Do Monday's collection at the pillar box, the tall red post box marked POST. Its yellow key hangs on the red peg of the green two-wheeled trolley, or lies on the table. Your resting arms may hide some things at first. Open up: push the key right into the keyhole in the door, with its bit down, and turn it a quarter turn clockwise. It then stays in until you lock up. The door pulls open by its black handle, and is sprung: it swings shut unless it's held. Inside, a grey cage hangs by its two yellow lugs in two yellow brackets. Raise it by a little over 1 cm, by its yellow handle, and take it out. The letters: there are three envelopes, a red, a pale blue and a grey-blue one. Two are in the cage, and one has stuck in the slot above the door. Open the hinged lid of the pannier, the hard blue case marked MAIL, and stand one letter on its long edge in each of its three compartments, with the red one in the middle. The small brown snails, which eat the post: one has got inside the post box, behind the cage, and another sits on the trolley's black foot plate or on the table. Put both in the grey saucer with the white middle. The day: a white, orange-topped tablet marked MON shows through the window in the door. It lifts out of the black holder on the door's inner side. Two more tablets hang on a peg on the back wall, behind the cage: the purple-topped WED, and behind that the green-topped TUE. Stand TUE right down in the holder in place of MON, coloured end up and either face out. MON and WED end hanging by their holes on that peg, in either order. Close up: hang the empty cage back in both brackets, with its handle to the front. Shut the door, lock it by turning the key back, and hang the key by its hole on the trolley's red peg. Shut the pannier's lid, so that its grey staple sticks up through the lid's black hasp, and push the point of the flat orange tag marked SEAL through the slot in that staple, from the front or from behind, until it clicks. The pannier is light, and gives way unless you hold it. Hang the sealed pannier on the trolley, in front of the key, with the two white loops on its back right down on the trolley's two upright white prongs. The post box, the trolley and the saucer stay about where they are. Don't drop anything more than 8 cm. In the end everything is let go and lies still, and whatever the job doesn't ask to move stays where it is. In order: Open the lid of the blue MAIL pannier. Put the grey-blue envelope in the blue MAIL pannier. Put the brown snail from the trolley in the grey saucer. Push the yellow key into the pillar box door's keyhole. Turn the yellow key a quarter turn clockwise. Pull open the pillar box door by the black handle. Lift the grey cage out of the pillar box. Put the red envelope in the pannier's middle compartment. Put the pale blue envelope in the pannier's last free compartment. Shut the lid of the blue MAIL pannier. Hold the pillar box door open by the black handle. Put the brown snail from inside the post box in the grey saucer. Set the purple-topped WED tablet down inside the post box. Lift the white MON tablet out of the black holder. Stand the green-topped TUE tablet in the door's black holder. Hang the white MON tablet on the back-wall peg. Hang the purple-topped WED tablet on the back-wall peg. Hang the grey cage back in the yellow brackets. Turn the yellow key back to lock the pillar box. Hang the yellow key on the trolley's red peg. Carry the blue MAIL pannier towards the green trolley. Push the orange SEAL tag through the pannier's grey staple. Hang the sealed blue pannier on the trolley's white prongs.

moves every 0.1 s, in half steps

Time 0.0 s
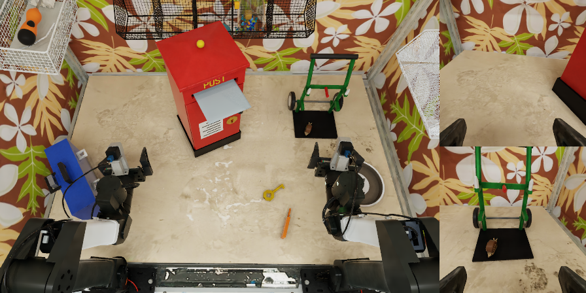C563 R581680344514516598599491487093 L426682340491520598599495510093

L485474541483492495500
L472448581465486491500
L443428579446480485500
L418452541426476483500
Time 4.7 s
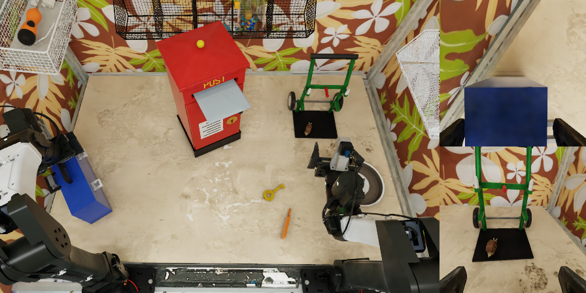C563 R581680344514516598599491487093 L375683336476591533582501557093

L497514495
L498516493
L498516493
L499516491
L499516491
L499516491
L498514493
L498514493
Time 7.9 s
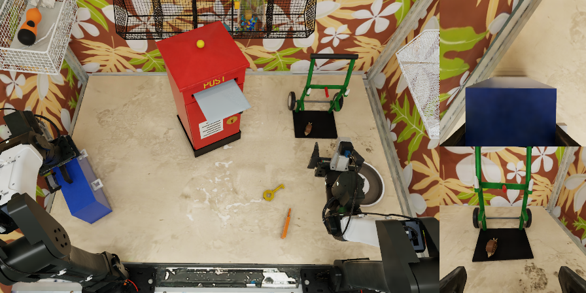C563 R581680344514516598599491487093 L375685335476592532582501558072

L509454497500480500490
L508454494502466501490
L508456494503456503490
L506456495506448506490
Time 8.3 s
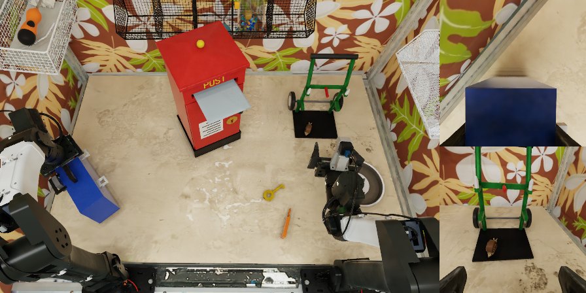C563 R581680344514516598599491487093 L377684333475593526573501568072

L502456492506444506490
L502458488506440506490
L500458485506440506490
L500458487508440509490
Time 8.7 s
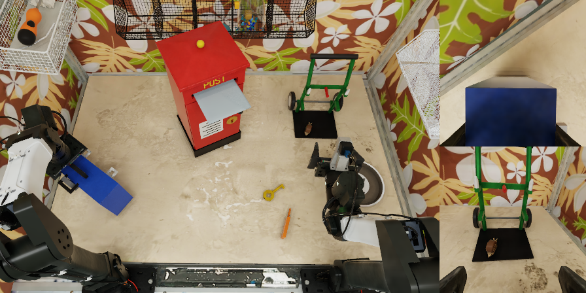C563 R581680344514516598599491487093 L380684331469593518553502584072

L499458489508440509490
L499460491506440508490
L497462491506440508490
L497474489504444508490
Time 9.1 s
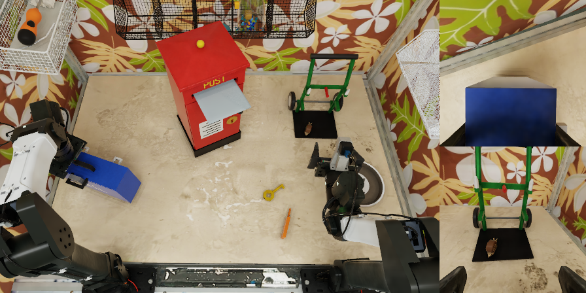C563 R581680344514516598599491487093 L381682329464593510530501596072

L499482485502448507490
L497490489500462506490
L495492494502474507490
L494488500502484507490
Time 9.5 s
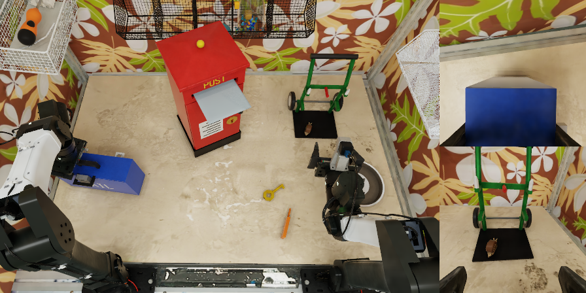C563 R581680344514516598599491487093 L382684327463593504513501599072

L493490502501490509490
L493496502501494509490
L495500503499496508490
L496502501500498506490
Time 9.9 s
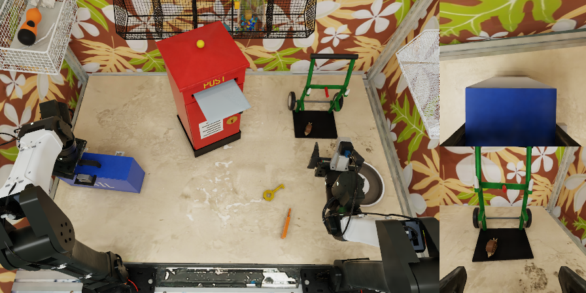C563 R581680344514516598599491487093 L382685328462592504510500599072

L496502499
L494502498
L497500501
hold
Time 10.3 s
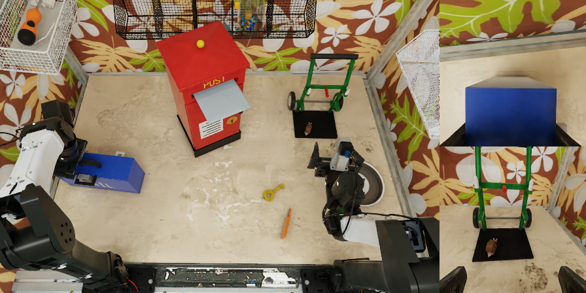C563 R581680344514516598599491487093 L382685328460592504511501599072

hold
L498500499499498502522
L498500499499498502522
L498500499499498502520
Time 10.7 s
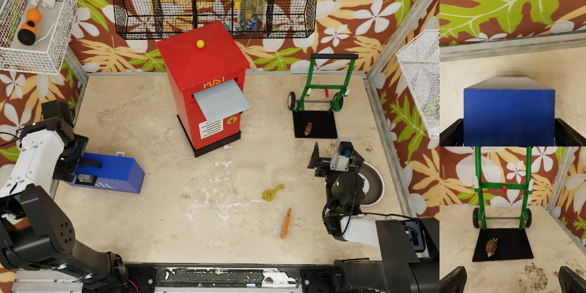C563 R581680344514516598599491487093 L382685328460592504511500599092

hold
L499500496
L500500494
L500500494
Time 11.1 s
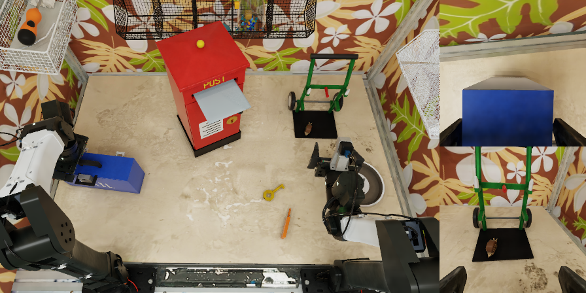C563 R581680344514516598599491487093 L381685328460592505510499600092

L500500494
L498500493
L516460490
L535422490
L533396483511502493500
L525384474528506486500
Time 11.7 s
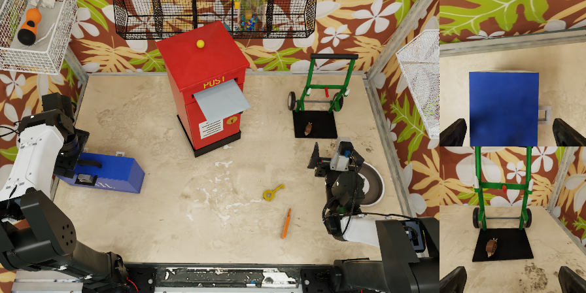C563 R581680344514516598599491487093 L385677329462592507511497599092

L516416449541512471500
L514446437550518461500
L524484438558526456500
L535500455566532456500
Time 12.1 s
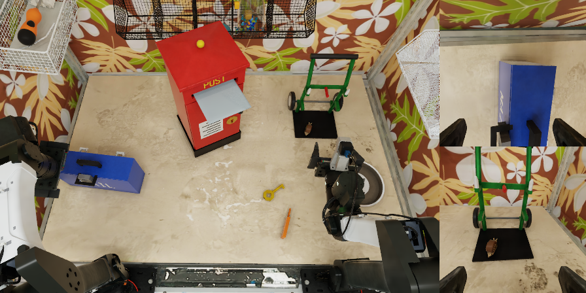C563 R581680344514516598599491487093 L385671314478594528507473596092

L542494474577534464460
L543484484585534470460
L546476487591532479466
L548474488595532484487
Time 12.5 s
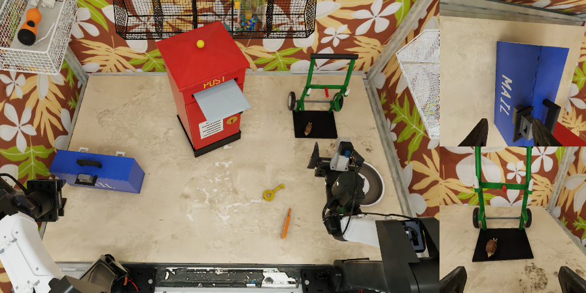C563 R581680344514516598599491487093 L389676304496581559501441581044

L552474494589530491493
L552470500582530495500
L546466506570526499500
L540464506560522502500
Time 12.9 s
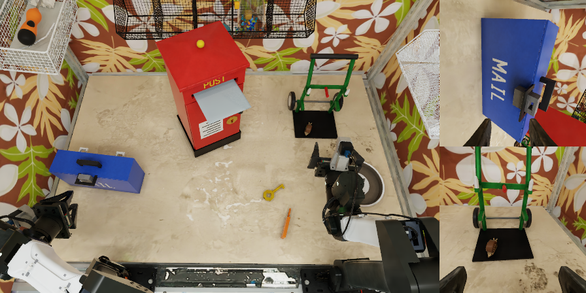C563 R581680344514516598599491487093 L396678300505558581497419558041

L527464509544518506500
L517462512532516510500
L510464514524514512500
L507470511518510510500
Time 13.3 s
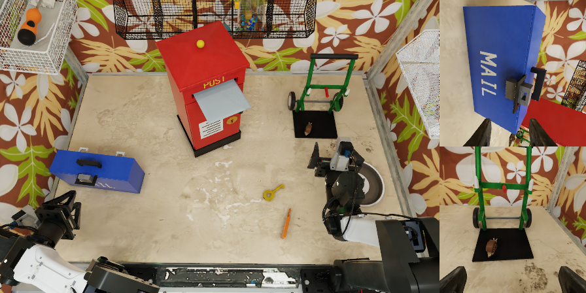C563 R581680344514516598599491487093 L398676301508549587499413549041

L504476508514508509500
L504478508514508509500
L504478508512508508500
L504478508513506506500
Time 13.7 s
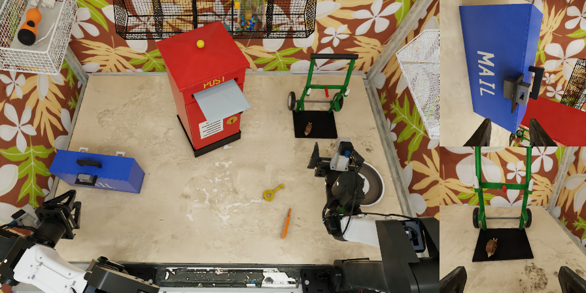C563 R581680344514516598599491487093 L398676301509548587500412548041

L502480507513506506500
L502480507513506506500
L503480505511506506500
L503482505511506506500
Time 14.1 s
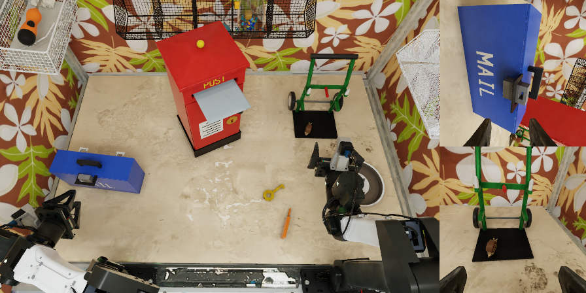C563 R581680344514516598599491487093 L398676301509547588501412548041

L505482506511506506500
L505480506511506506500
L505480506511506506500
L505480506511506506500
L505480506511506506500
L505480506511506506500
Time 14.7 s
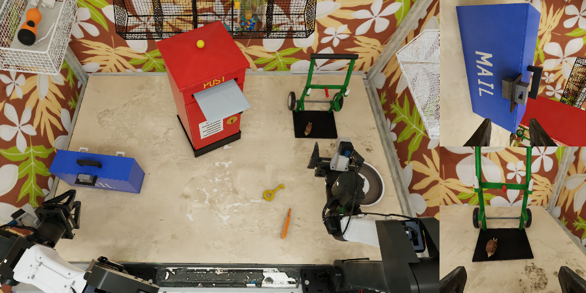C563 R581680344514516598599491487093 L398675301509546588501412547041

L503482505509504505500
L501486504507502504500
L499490502
L497492501
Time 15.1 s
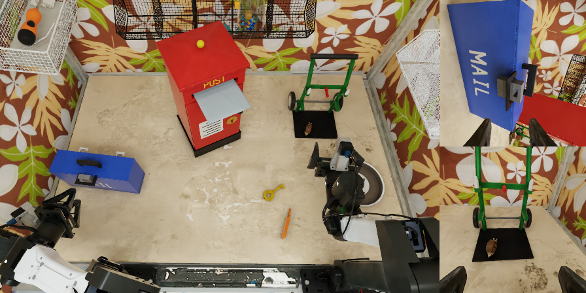C563 R581680344514516598599491487093 L399674302510544589503410544041

L497494501
L497496501
L497496501
L504502520501504503500
L507506536
L509510538502504501500
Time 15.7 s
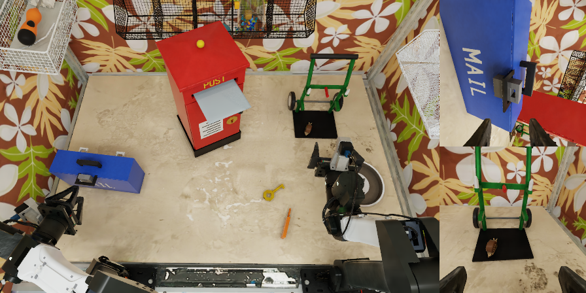C563 R581680344514516598599491487093 L401675305514543589505410543041

L497510535
L486508531499494504500
L485508529499494504500
L484506522497494503500
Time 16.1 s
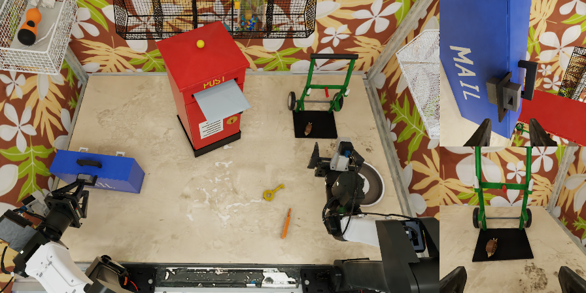C563 R581680344514516598599491487093 L402676309516542589505409542041

L484510518497492503500
L486510519497492503500
L488512519497492503500
L490512520497492503500
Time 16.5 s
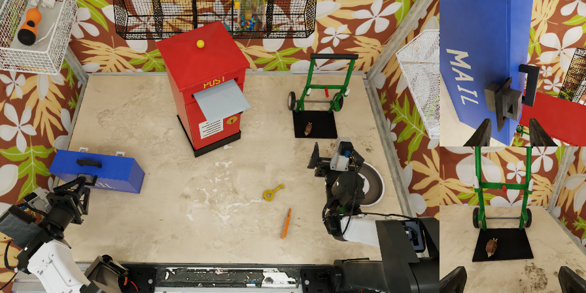C563 R581680344514516598599491487093 L402677312516542589505409542041

L488510519497492503500
L486508512497492503500
L485506508499492504500
L486504504499494504500
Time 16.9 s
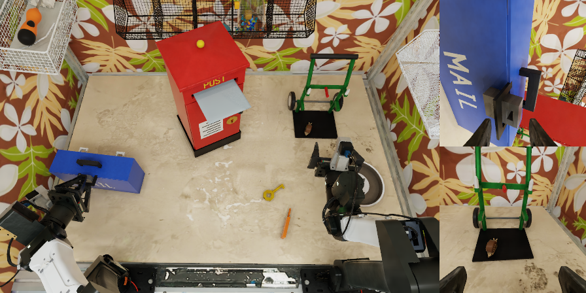C563 R581680344514516598599491487093 L402677313515542589505409542041

L488504505499494504500
L488504505497494503500
L489504503497494503500
L491504503
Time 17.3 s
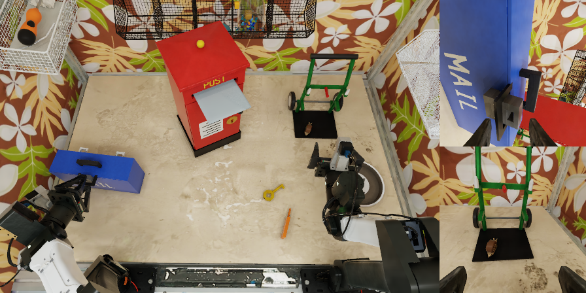C563 R581680344514516598599491487093 L402677313514543589505409542041

L491504503
L491504503
L491504503
L491504503
L491504503
L491504503
L491504503
L492502504
L495502503
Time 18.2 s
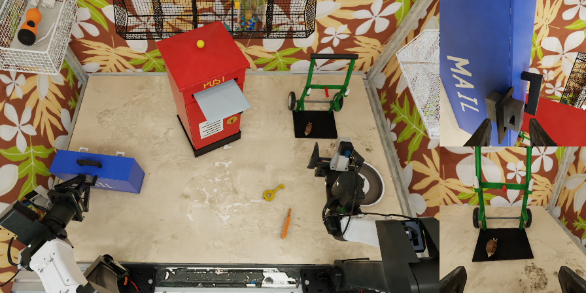C563 R581680344514516598599491487093 L401678313513544589505410543041

hold
hold
hold
L501480504487500502482
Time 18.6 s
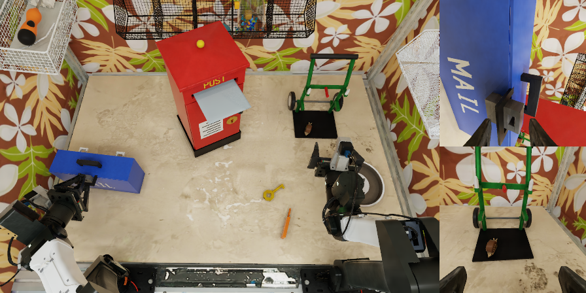C563 R581680344514516598599491487093 L400678313512544589505410544037

L501458509472500504482
L502436521460500506483
L500432525453498508492
L504448527448496504500
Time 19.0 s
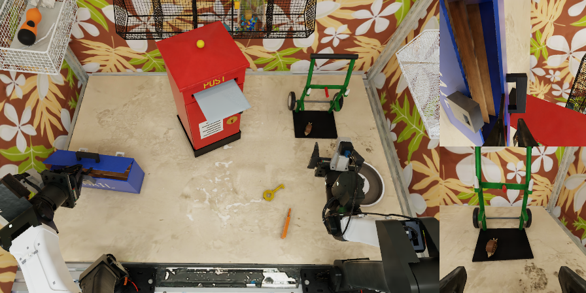C563 R581680344514516598599491487093 L401666320512557581511418556016

L502462526443490501500
L503474530443488501500
L502478534442488503500
L502486539444488505505
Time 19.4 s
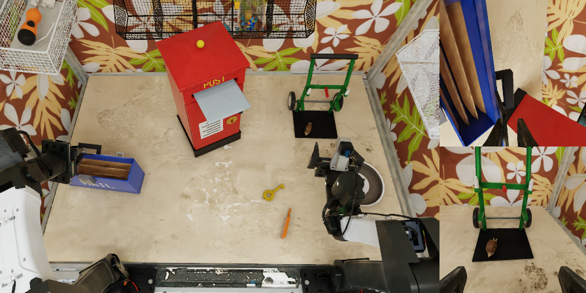C563 R581680344514516598599491487093 L403659330511575565513434574017

L501492542444486505505
L496502518456488505500
L496510511459488504500
L498512508461488504500
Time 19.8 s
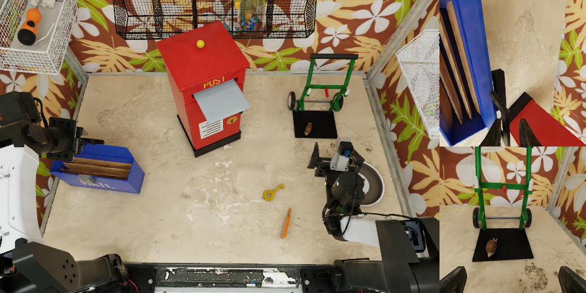C563 R581680344514516598599491487093 L404658338508587549513450586020

L498508518463490505500
L501508509472494504500
L497510497474494502507
L496510492476494503507
